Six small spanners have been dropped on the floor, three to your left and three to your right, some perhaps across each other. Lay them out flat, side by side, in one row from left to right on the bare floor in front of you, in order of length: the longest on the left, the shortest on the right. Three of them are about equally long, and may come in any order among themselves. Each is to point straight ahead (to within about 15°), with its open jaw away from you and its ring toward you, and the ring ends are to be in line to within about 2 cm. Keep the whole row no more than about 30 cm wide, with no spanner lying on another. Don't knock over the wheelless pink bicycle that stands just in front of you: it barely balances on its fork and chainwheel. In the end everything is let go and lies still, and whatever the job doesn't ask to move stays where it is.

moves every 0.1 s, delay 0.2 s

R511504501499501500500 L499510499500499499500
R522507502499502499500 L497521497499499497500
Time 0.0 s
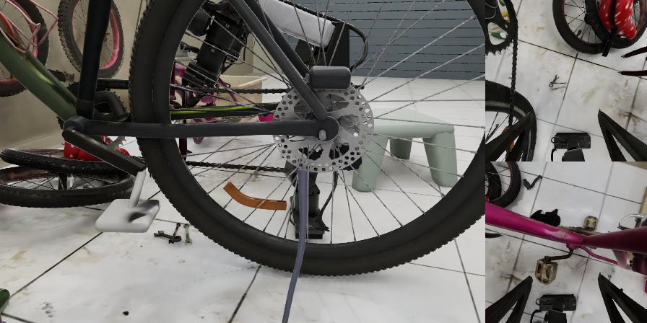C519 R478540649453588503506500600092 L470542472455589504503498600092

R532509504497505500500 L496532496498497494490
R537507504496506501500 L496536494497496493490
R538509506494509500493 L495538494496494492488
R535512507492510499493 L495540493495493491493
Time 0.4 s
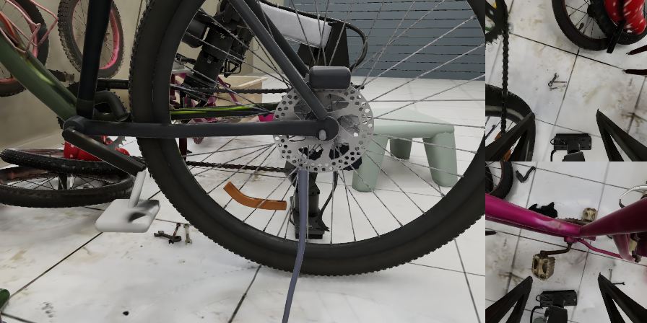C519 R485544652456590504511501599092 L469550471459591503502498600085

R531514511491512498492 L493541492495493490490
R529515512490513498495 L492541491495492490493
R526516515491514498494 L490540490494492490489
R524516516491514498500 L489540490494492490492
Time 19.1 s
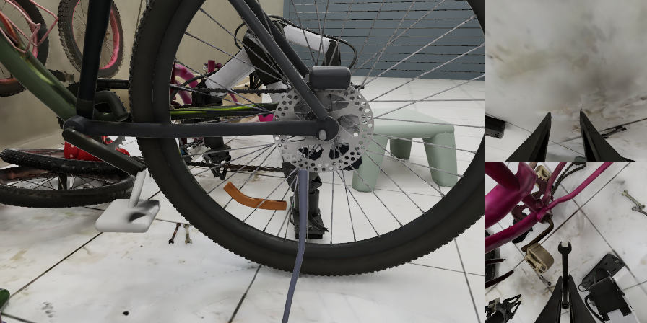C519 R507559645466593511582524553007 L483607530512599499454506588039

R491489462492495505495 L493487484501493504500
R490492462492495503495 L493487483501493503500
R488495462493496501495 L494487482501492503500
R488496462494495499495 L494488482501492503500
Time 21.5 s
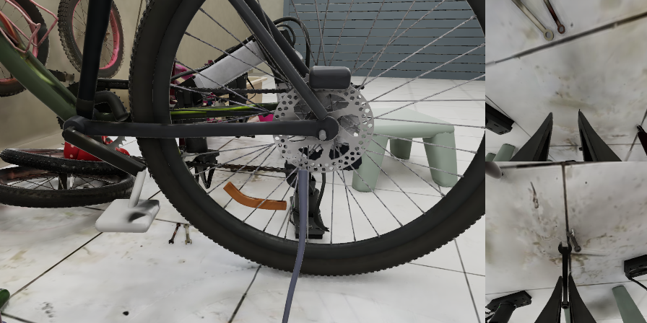C519 R496586567500600505538495593007 L474601496508600501417506555034

R493513461497487502495 L491484479500491505500
R493514461497487502495 L491483478500491505500
R493515462497487502495 L489482476500490505495
R493515462497487502495 L487481475500490506495
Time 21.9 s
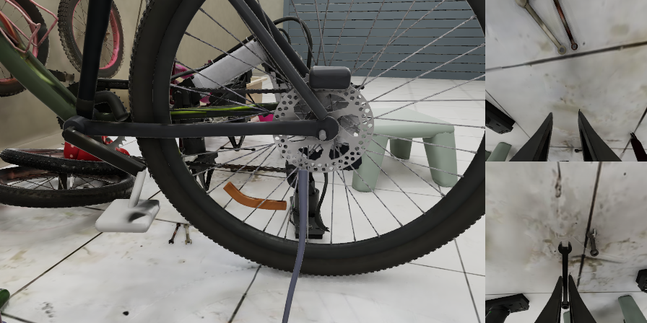C519 R495595556500600505526495596007 L473600489508600500412507547034

R494516463497488502495 L485481474500489506500
R494517464497489503495 L486483473500488506500
R494516468497490502495 L486486474499488506500
R494515472498491502495 L487489474499487505500
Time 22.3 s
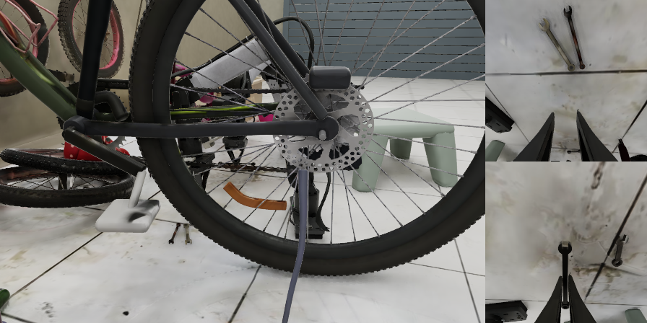C519 R495604545499600505515496599007 L471598481507600501407506536030

R493512478498493502495 L487494477499486505500
R493510481497494503495 L487499479499484504500
R493507485497495503495 L488504483499484504500
R493505487497495502495 L491506486500484503500
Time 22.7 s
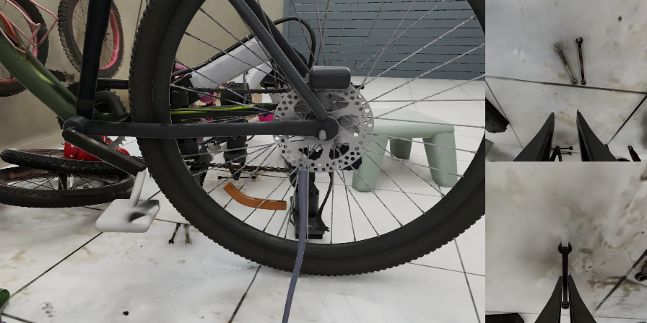C519 R495612538499600505508495600007 L470598473505600501403505522030

R494504490498496502495 L494506489500486503495
R495503491498497502495 L498508492500488501495
R495499492498498502495 L501506495500492500500
R496499494498498502495 L501505495500494499500
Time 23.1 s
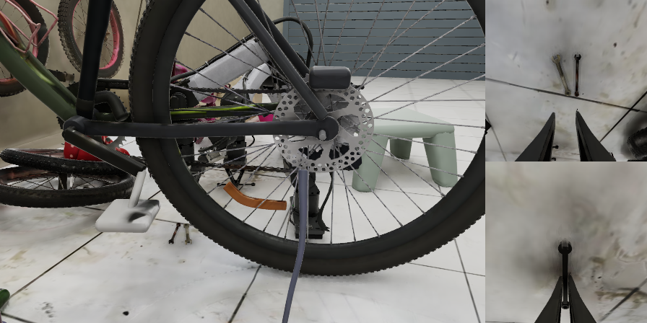C519 R495617536499600504506496600007 L467600469501600500400501507026

R495500494498498502495 L500505494500496500500
R496502496 L500506494
R497505498 L501506494
R498507500 L501506494
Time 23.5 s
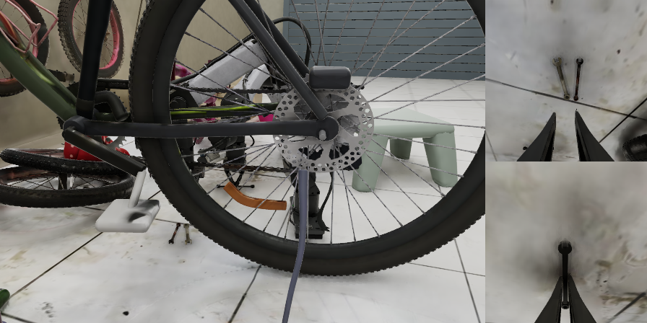C519 R494617535498600502506498600007 L466602467500600500400500502025

R499509501 L500506494
R499508502 L501504496
R499508502 L502502497
R499508502 L501500498
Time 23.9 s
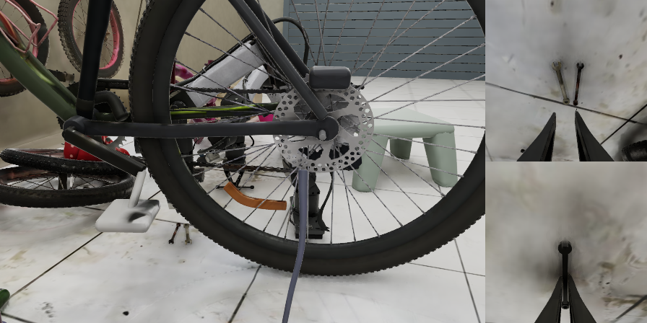C519 R494618534497600501505499600007 L466604466500600500400500500025

R499508502 L501500497
R499508502 L501500497
R499508502 L501500498
R499508502 L501500498
R500508502 L501500498
R499508502 L501500498
R499508502 L501499498
R499508502 L501499498
R499508502
R499508502
R499508502
R499508502
R499508502
R499508502
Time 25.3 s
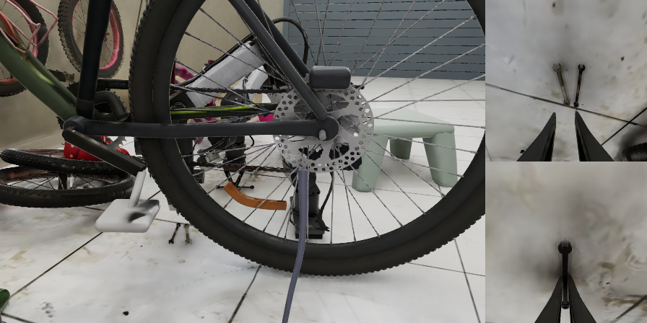C519 R494618534497600501505499600007 L466605466501600500400501500025

R499508502
R499508502 L502507500500502500500
R499508502 L503515499500503500500
R499508502 L504519499501504499500
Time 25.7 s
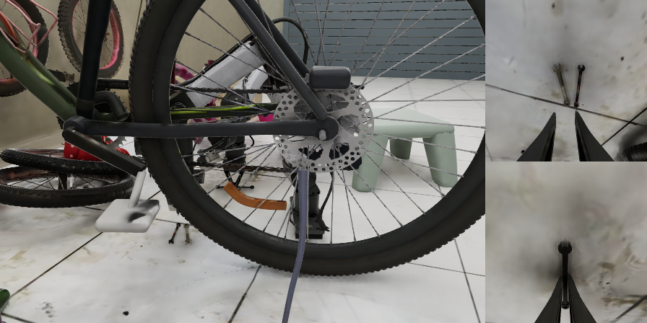C519 R494618534497600501505499600007 L466605465501600500400501501025

R499508502 L504519500501505499500
R499508502 L503517501501505499500
R499508502 L502515501500504499500
R499508502 L500513501
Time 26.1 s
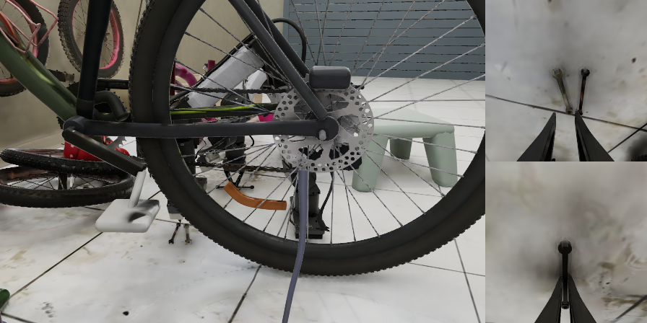C519 R494618534497600501505499600007 L468610465501600500400501504025

R499508502 L500512501
R499508502 L501511501
R499508502 L501510501
R499508502 L500509501
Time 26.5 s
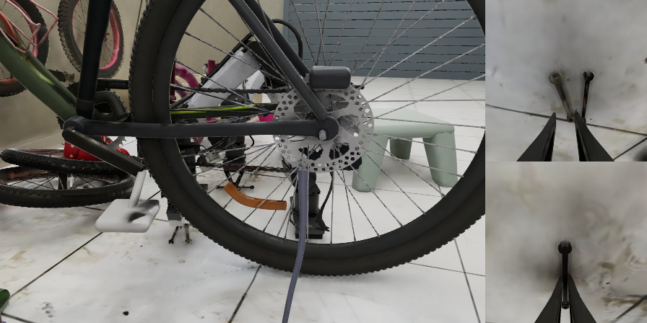C519 R494618534497600501505499600007 L468614465501600500400501507025

R499508502 L500509501
R499508502 L500509501
R500508502 L500509501
R499508502 L500507501
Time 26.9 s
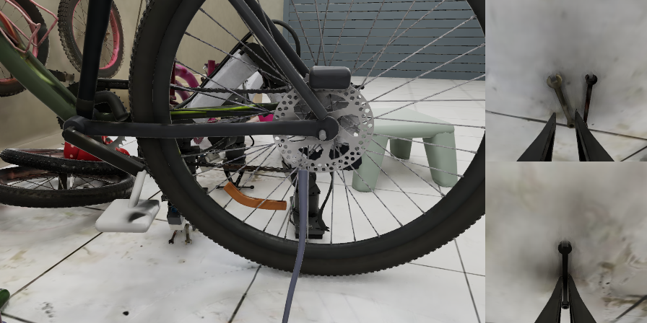C519 R494618534497600501505499600007 L468616465501600500400501507025

R499508502 L500505501
R499508502 L501505501
R499508502 L501505501
R499508502 L501505501
R499508502 L501505501
R499508502 L501505501
R499508502 L501505501
R497499498500498501514 L501504501500500500475
R496490495498498502500 L501503501500500500475
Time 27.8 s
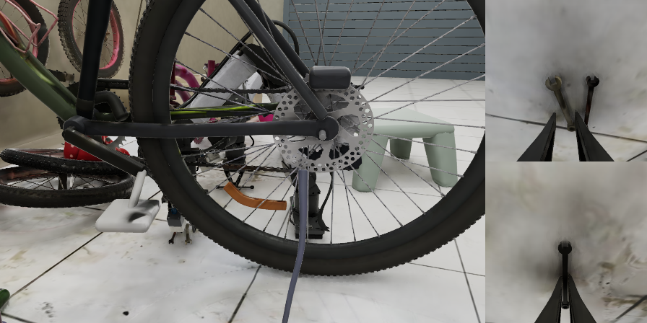C519 R494618534497600501505499600007 L468617465501600500400501507025

R496488495498498502505 L503502502501500499492
R496485494498498502500 L503502502501500498492
R496471498497498502508 L500497501500500500492
R496457500497498502510 L495492500500500502492
